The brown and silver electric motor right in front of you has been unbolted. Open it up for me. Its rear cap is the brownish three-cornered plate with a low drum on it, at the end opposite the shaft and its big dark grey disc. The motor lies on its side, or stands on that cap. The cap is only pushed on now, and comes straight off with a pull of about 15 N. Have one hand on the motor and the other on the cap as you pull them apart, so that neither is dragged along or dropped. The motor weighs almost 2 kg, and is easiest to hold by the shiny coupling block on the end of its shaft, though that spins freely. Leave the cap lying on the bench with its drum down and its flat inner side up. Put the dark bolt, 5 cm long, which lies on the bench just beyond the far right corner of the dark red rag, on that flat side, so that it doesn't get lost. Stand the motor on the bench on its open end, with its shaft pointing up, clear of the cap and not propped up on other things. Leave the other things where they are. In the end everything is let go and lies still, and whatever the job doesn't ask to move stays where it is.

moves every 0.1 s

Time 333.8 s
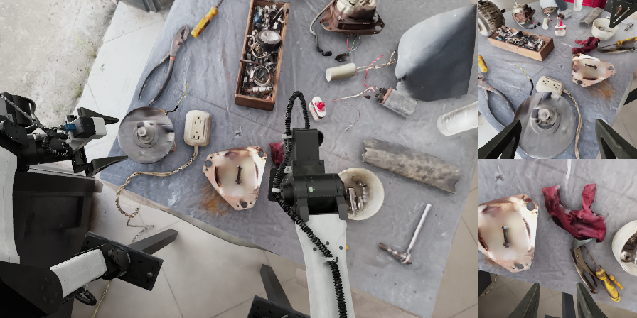C582 R530682258503599510600497494039 L446668282581553524529500404078

R497505495496498503500
R497504495497498503500
R498504496497499502500
R499504497
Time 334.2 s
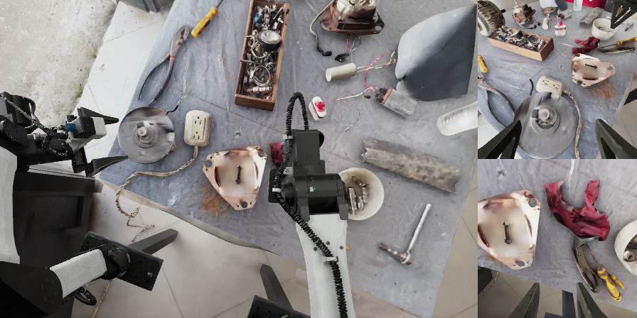C582 R529683257501600508600499496039 L446668282581553524529500404078

R499503498
R500503499
R500503500
R500503500
R501502501
R500502501
R500502501
R500502501
R500502501
R500502501
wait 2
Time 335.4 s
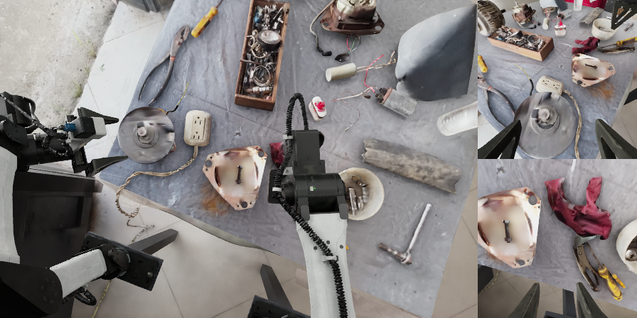C582 R529683256501600507600499496039 L446668282581553524529500404078

hold
hold
hold
hold
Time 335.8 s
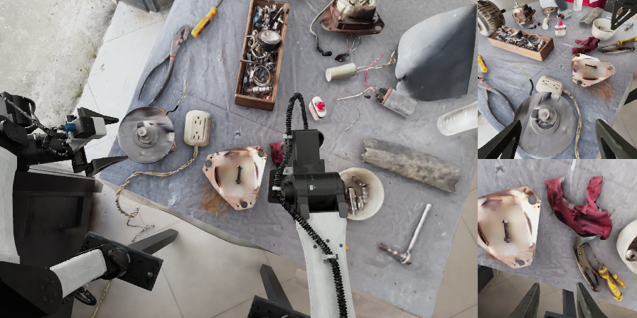C582 R529684256501600506600499496039 L446668282581553524529500404078

hold
hold
hold
hold
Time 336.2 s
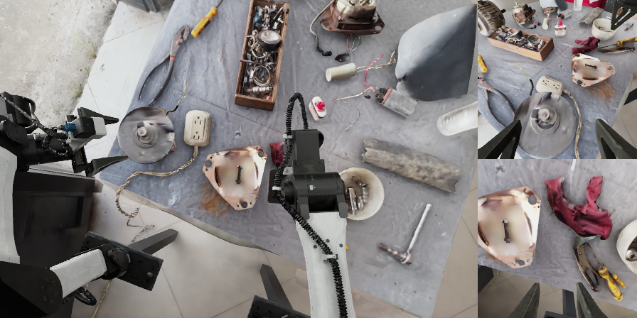C582 R529684256501600506600499496039 L446668282581553524529500404078

hold
hold
hold
hold
